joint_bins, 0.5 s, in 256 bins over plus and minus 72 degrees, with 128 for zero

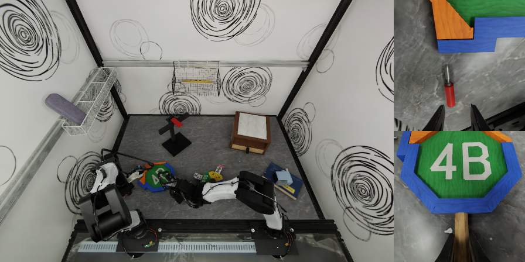R joints 72 118 67 3 13 15, 188 161 19, 42 54 -73, 79 -61 -1, 16. L joints 28 77 44 -61 -1 68, 163 396 53, -4 -2 -100, -63 -77 4, 34. Camera -137 52 894, 64 -1 -77, 0 -100 1

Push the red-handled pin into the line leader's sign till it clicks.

128 128 128 128 128 128 0 129 132 122 138 128 129 94
